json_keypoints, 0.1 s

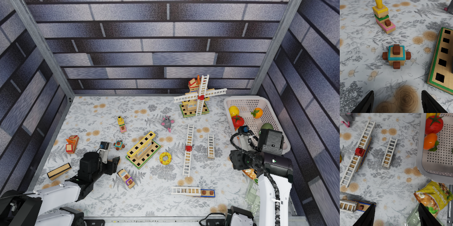R 216 -326 205, 56 10 -82, 17 -99 0, 58. L 294 222 40, 80 -20 -57, -25 -97 -1, 65. Camera -120 -59 874, 64 0 -77, 0 -100 0
{"right": {"points": [149.4, -337.7, 304.1, 209.7, -287.4, 205.4, 222.9, -364.1, 205.1]}, "left": {"points": [198.9, 246.0, 108.1, 283.6, 180.5, 39.2, 305.2, 263.0, 40.1]}}

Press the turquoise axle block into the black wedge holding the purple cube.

{"right": {"points": [149.5, -337.6, 304.3, 210.0, -287.4, 205.6, 223.2, -364.1, 205.4]}, "left": {"points": [206.0, 244.0, 117.5, 294.4, 176.4, 55.6, 316.5, 258.5, 56.1]}}
